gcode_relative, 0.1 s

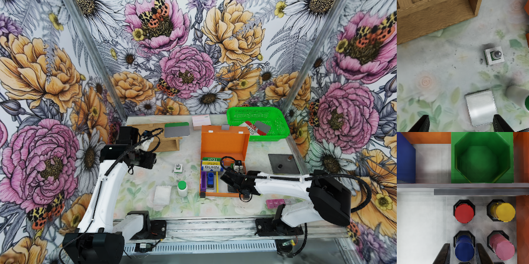R 198 -137 45, 46 -4 -89, -7 -100 1, 27. L 242 281 226, 43 -14 -89, -29 -96 1, 64. Camera -155 65 881, 65 -2 -76, -2 -100 0

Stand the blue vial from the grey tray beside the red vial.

T1 G91 G1 X-4.0 Y-2.1 Z5.6 A-0.5 B0.4 C-0.1 S32.0
T2 G91 G1 X-6.6 Y-8.5 Z-4.0 A0.0 B-0.5 C-1.2 S80.2
